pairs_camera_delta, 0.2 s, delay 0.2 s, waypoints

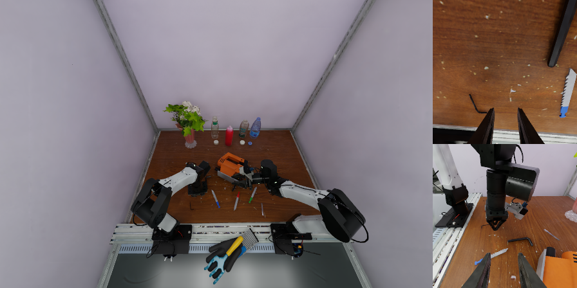R 93 191 763, -98 11 19, 3 -78 63, 34. L -103 299 846, 1 71 71, 99 -11 11, 28. Camera 895, 1 -63 -78

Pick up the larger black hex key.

R: position x=+0 y=+0 z=+0 rotation rx=+0.6 ry=-0.4 rz=+0.4 grip=-1 | L: position x=+20 y=-35 z=+17 rotation rx=+0.0 ry=+0.4 rz=-0.2 grip=-1
